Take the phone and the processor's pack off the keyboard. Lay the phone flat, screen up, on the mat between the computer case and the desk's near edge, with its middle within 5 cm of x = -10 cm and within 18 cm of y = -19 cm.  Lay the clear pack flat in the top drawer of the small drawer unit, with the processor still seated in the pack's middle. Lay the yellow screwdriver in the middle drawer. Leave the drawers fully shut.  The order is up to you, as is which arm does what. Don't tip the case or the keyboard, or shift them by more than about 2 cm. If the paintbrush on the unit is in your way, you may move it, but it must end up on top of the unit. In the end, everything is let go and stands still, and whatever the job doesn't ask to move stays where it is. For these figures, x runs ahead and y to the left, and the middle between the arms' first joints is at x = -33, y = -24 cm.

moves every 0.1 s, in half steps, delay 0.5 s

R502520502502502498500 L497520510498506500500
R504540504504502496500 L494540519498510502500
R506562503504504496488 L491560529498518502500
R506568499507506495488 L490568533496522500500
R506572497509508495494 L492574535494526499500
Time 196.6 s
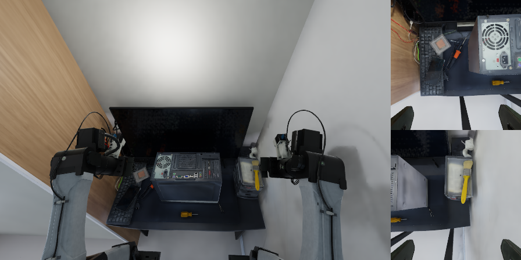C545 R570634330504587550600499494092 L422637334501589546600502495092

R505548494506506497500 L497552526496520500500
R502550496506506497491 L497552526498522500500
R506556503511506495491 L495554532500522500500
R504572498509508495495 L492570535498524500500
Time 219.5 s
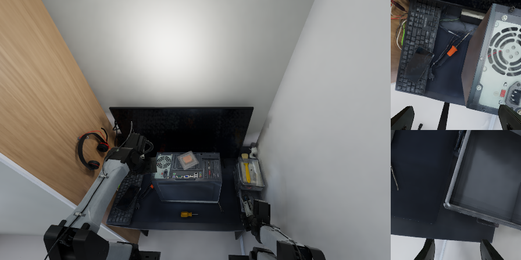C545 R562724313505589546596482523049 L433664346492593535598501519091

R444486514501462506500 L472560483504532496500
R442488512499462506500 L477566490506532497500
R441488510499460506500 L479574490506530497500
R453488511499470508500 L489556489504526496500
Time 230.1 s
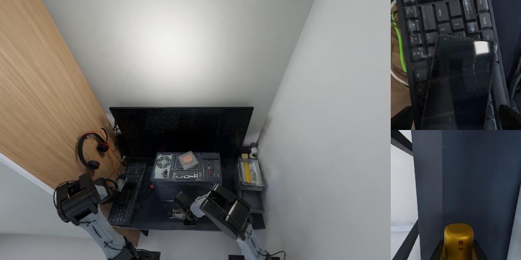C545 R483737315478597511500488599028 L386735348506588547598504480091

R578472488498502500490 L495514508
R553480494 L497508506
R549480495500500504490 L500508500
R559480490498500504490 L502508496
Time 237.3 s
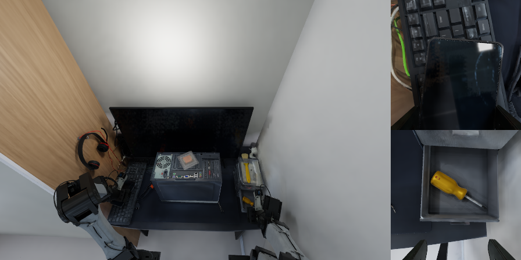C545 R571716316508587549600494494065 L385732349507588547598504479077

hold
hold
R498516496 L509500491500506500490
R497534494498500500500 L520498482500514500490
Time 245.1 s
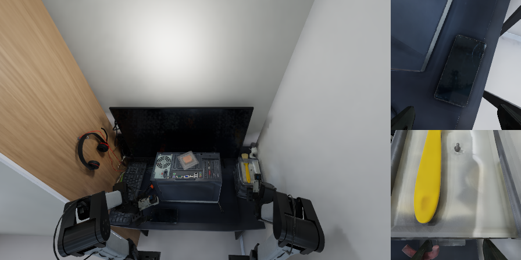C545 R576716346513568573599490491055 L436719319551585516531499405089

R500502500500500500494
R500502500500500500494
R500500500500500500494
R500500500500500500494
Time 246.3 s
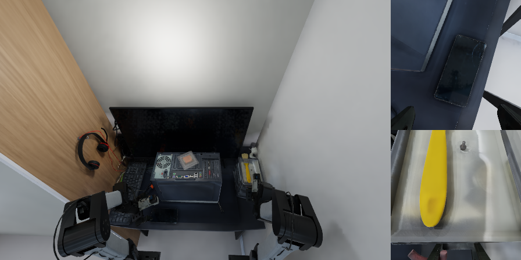C545 R575717346512568572599491491030 L436719319551585516531499405089

R498500478
R499500454
R497500431
R498500421498500500500
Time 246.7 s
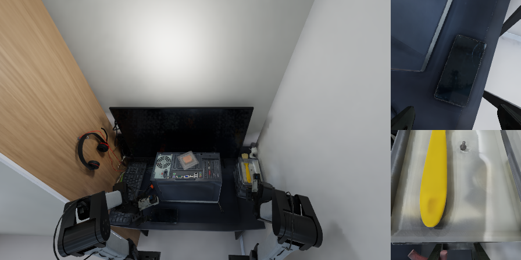C545 R575717346512568572599491491030 L436719319551585516531499405089

R497500419494500499500
R494498423494500501500
R496498443
R497498453492500499500
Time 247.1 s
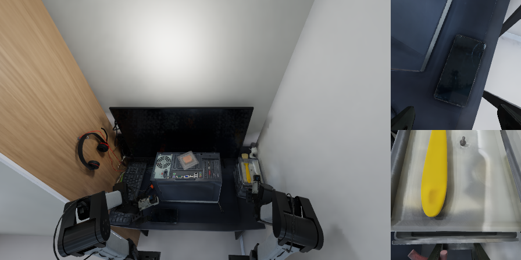C545 R575717343512568573599491491030 L436719319551585516531499405089

R496500457490500499500
R498498460490500499500
R498500464492500499500
R499502470492500497500
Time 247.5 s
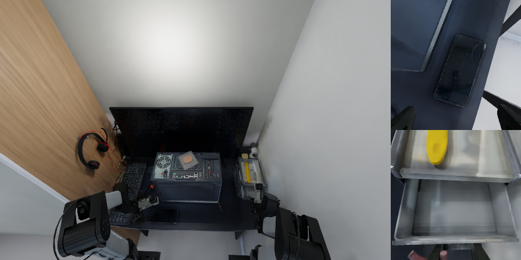C545 R574717331512570571599492491030 L436719319551585516531499405089

R499502474494500497500
R499504474492500497500
R499504472492500497500
R501504472492500497500
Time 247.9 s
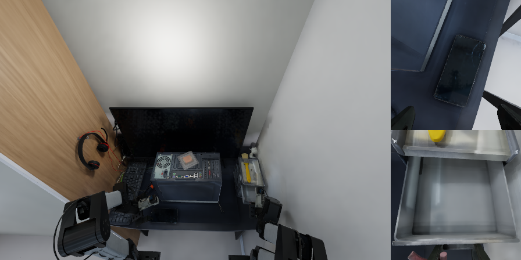C545 R573716325511574566599493491030 L436719319551585516531499405089

R503504474492500497500
R502504480494500497500
R503504488
R503502492
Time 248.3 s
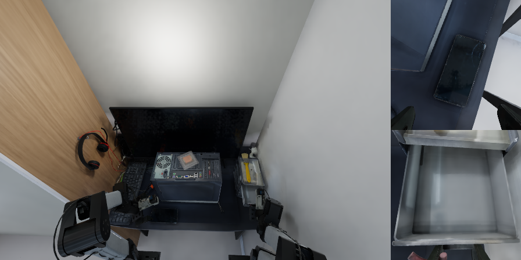C545 R573716322511576564599493491030 L436719319551585516531499405089

R503502492
R503502492
R503502492
R503502492
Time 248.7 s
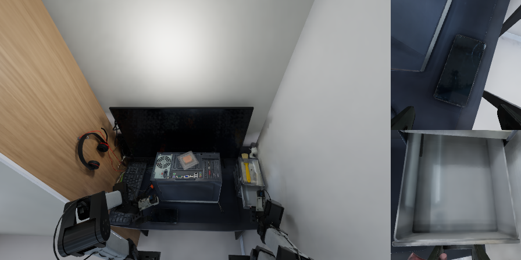C545 R573716320511578561599493491030 L436719319551585516531499405089

R503502494
R502504496
R502504496
R502504496
R502502496
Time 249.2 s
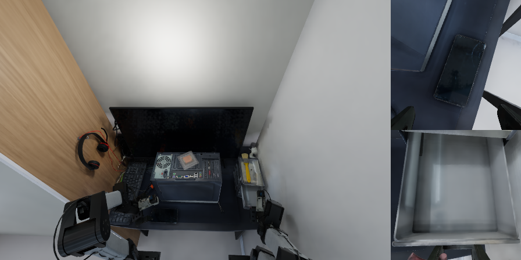C545 R573716319511578561599493491030 L436719319551585516531499405089

R502502498
hold
hold
R500500500500500498520
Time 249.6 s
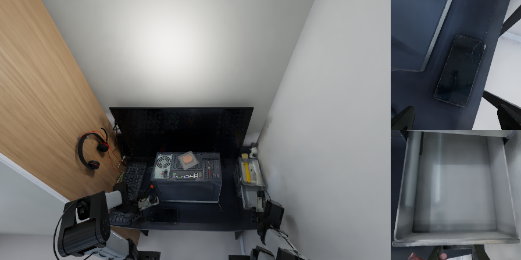C545 R573716319511578561599493491030 L436719319551585516531499405089

R500500500500500498520
R496500500500500502511
R492502501
R492500501
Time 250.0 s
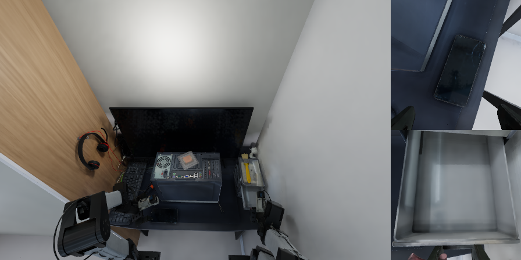C545 R573717318511579561599492492030 L436719319551585516531499405089

R492500501
R492488495498500504500
R491476487496502504500
R478438502496498502506
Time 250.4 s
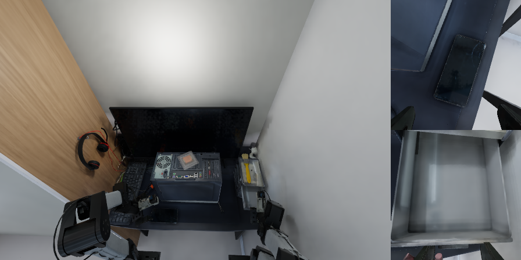C545 R574716318514578560599490491050 L436719319551585516531499405089

R465406522498492502506
R450376551502488500512
R439368564504488500510
R431370563500490502514
R429376559498492504510
R428380557495492506514
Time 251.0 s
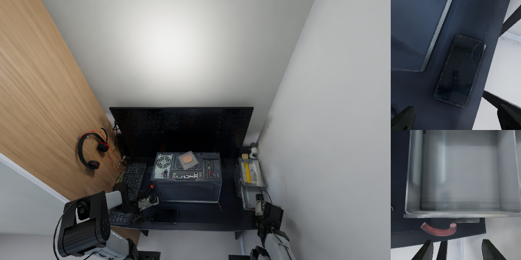C545 R569715313509585552600493494054 L436719319551585516531499405089

R424380556495490506510
R417388560497490506511
R411398563497488506507
R417422560498490504506
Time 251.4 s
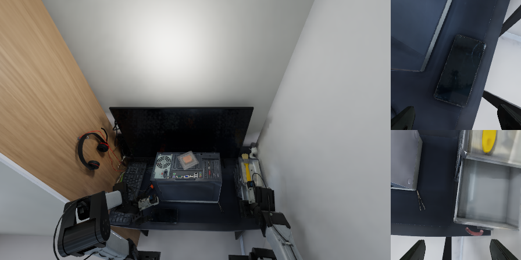C545 R557696319501587549600495507071 L436719319551585516531499405089

R424440556498490502500
R430452553498492502500
R452466539
R452470539502494500500
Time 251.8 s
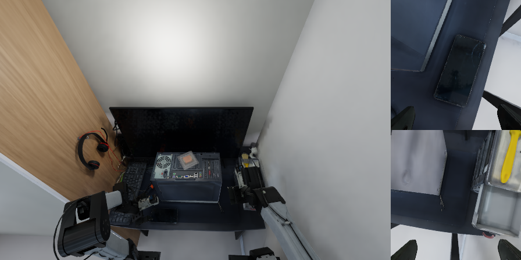C545 R544678327494590544599498517088 L436719319551585516531499405089

R441472542500492498500
R426470554500488498500
R445478542500492498500
R445482542500492498500
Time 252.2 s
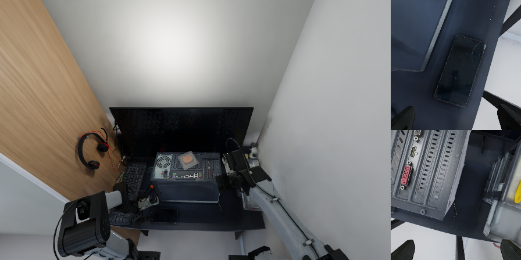C545 R531670335490591540597500524092 L436719319551585516531499405089

R439482546500492498500
R424482556500490498500
R443490540498492498500
R443494540500492498500
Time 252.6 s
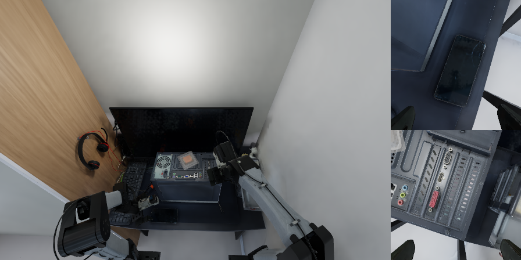C545 R522667341488592538595500530092 L436719319551585516531499405089

R437494544500492498500
R422496554500490498500
R439502540500492498500
R441504540500494498500
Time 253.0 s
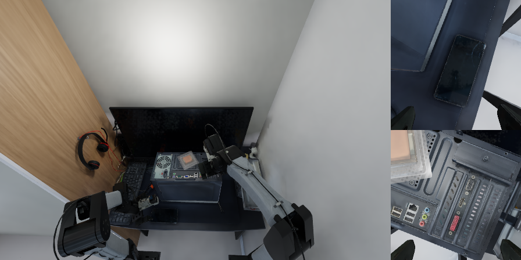C545 R513666348487592536594500535092 L436719319551585516531499405089

R442500538500494498500
R437500542502492498500
R444508534500494498500
R455506529500494498500
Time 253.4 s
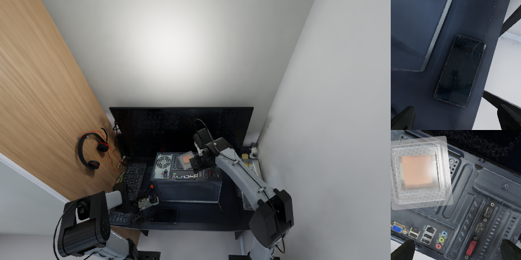C545 R503666355486593534592499540092 L436719319551585516531499405089

R463504524
R468502521
R470502517500496498500
R472504515
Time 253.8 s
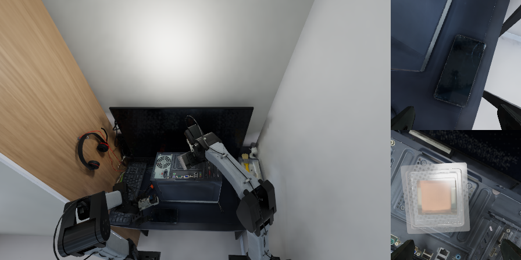C545 R495666360485593533590499543092 L436719319551585515531499405089

R472506515
R472506513500496498500
R472506513
R479506510
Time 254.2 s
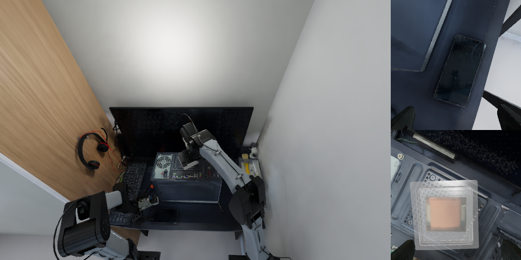C545 R490667364485593532589499545092 L436719319551585515531499405089

R483506506
R488506503
R487504505
R488506503
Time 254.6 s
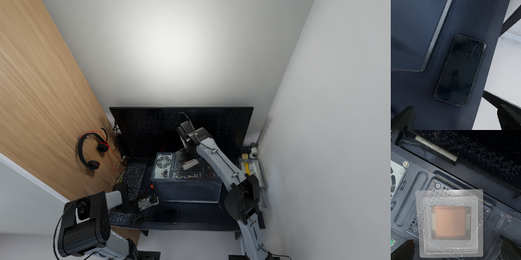C545 R487667366485594532589499546092 L436719319551585515531499405089

R488506503
R492506501
R496504504
hold
hold
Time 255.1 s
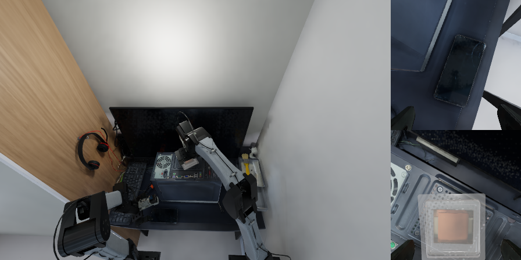C545 R486667366485594532589499546092 L436719319551585515531499405089

hold
hold
hold
R500512500
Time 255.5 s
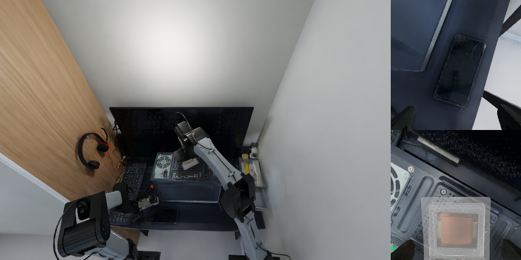C545 R485668367485594532588498547092 L436719319551585515531499405089

R500522502
R502526500
R507530495
R507524495
R507518495
R507508493
R504502496
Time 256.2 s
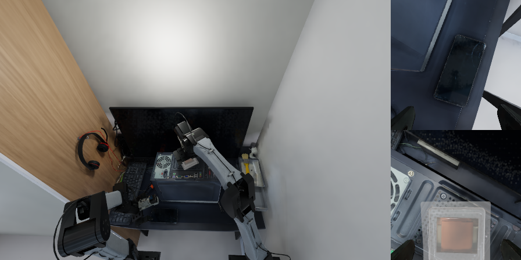C545 R484669368485593533589498546092 L436719319551585515531499405089

R504502498
R502504502
R504504498
R504504496
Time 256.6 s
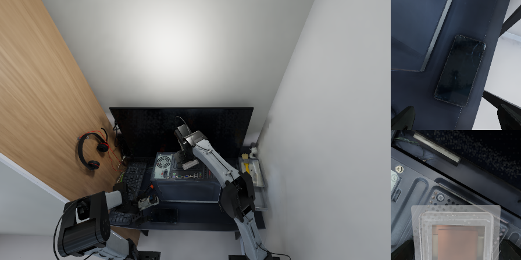C545 R484674368486594531588498547092 L436719319551585515531499405089

R505504494
R507504495
R507504495
R507502495
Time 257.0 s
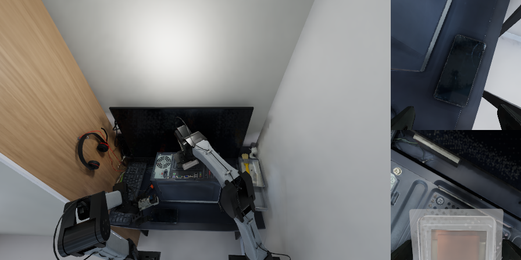C545 R484675368485594532589498547092 L436719319551585515531499405089

R507502495
R507504493498500498495
R507502493498500498495
R507502495498500498490
R506502497500500498490
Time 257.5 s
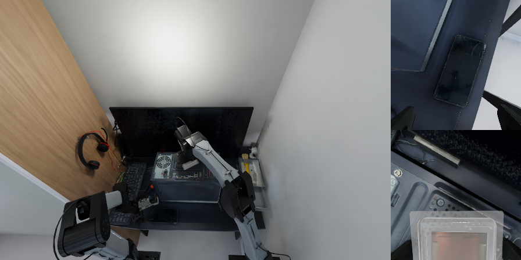C545 R484675369485594532589498547092 L436719319551585515531499405089

R504502498500500498490
R504502500500500498490
R502502500500500498490
R502502500500500500495
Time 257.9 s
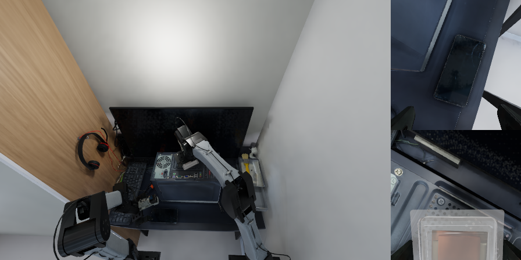C545 R484675368485593532588498547086 L436719319551585515531499405089

R504502502500500500495
R504502500500500498495
R502502500500500500505
hold
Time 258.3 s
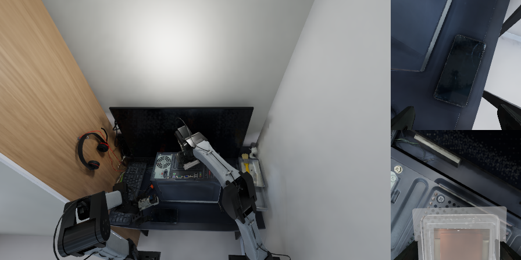C545 R484675368485594532588498547077 L436719319551585515531499405089

hold
hold
hold
R506480497
R513460495
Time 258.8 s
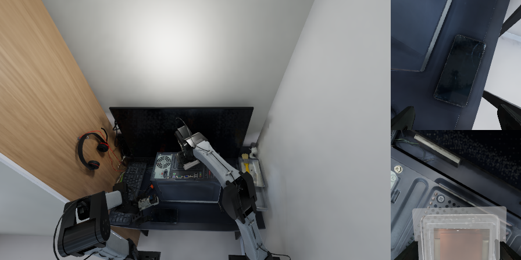C545 R484675368485593532588498547077 L436719319551585515531499405089

R537452488500504500500
R553448490506510505500
R555450492509512507500
R563450491511514509500
R563452491513514511500
R572454484511516511500
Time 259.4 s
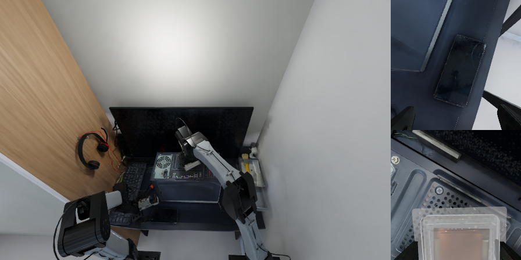C545 R486675365487595529588497547077 L436719319551585515531499405089

R563454495511514507500
R580458504512520503500
R573462498512518505500
R570464485511516507500
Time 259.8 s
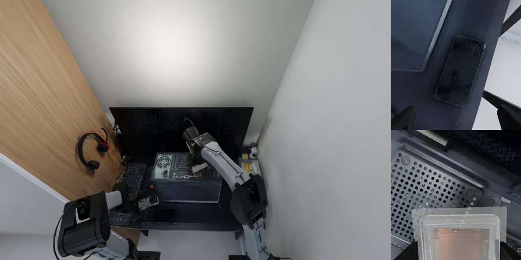C545 R496674361490595528590497543077 L436719319551585515531499405089

R549458493513512509500
R551456495515512510500
R555462492513512509500
R570466485511514509500
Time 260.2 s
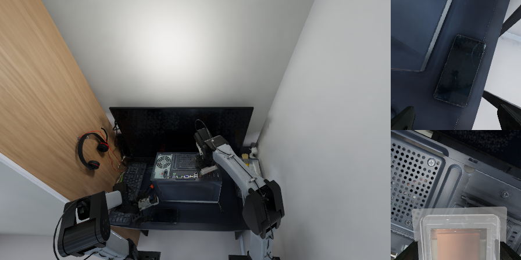C545 R508673358492596528593497536077 L436719319551585515531499405089

R549464495511510509500
R545466493513508509500
R549474489511510509500
R564478483511512511500
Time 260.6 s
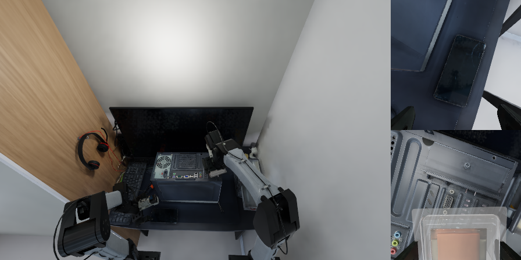C545 R520672354495595530596497529077 L436719319551585515531499405089

R541474494513508511500
R537482492513508511500
R539492488511508511500
R552502481509512511500
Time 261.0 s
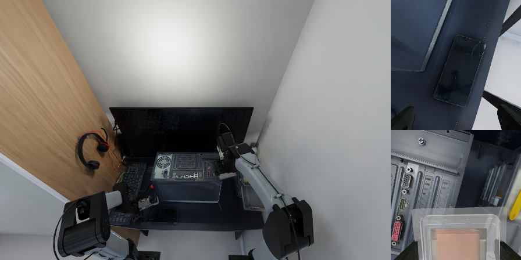C545 R531672350497595531598496521077 L436719319551585515531499405089

R554508484511512509500
R548514483511510509500
R546520481511510509500
R527506493511506509500
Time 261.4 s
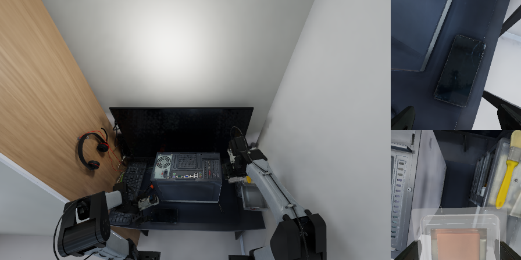C545 R542674346500595532599495514077 L436719319551585515531499405089

R527508493511506509500
R531512493513508509500
R544524485511510509500
R527510495511506509500
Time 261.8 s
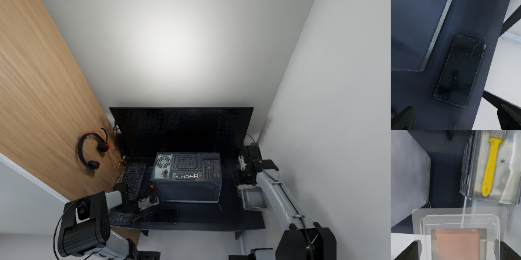C545 R554680340503595532600495505077 L436719319551585515531499405089

R524514501511504509500
R528522503513504507500
R534532498511506507500
R526538505511504507500
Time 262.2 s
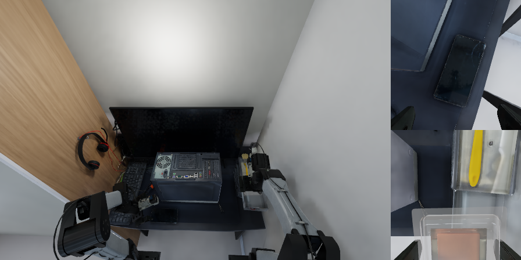C545 R562687335505595531600495498077 L436719319551585515531499405089

R516536518511500507500
R508536521509498509500
R502536518505498509500
R498528520505498509500
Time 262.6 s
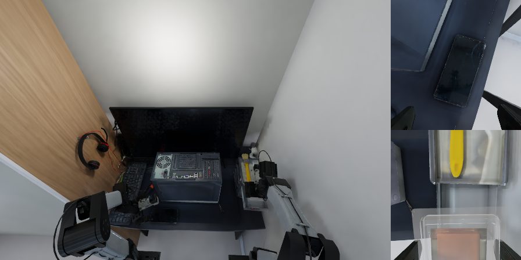C545 R569695331506595531600496492077 L436719319551585515531499405089

R497518524507498509500
R497512526507498509500
R495510526507498509500
R493508525507498509500
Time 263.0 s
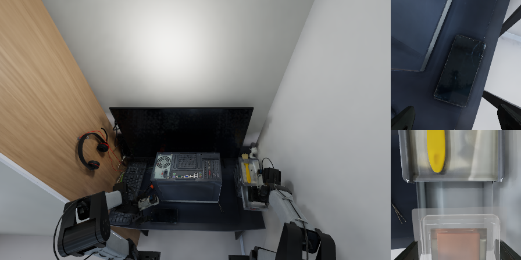C545 R574703330508594533599496490077 L436719319551585515531499405089

R493508525509498509500
R495508526509498509500
R495506526507498509500
R493500523507500507500
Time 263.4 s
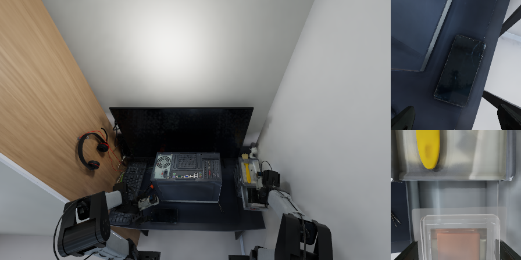C545 R574708331507594532599496490077 L436719319551585515531499405089

R493494523507500507500
R493490523509500507500
R493490523509498507500
R493490523507498507500
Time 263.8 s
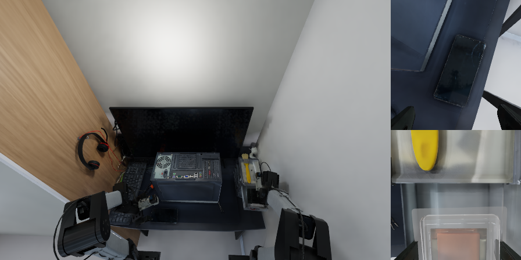C545 R575711331507594533599496491077 L436719319551585515531499405089

R493490523507498507500
R495490524507500507500
R497486524508500505500
R502486520506500503500
R504488517
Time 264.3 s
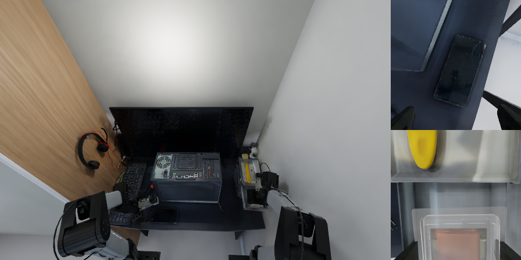C545 R575712331506594533600496491077 L436719319551585515531499405089

R503492510
R502498502
hold
hold
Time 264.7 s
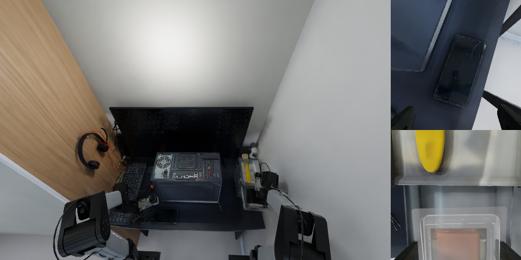C545 R573712333504594534600499492077 L436719319551585515531499405089

hold
R504516500
R504532498
R503544494
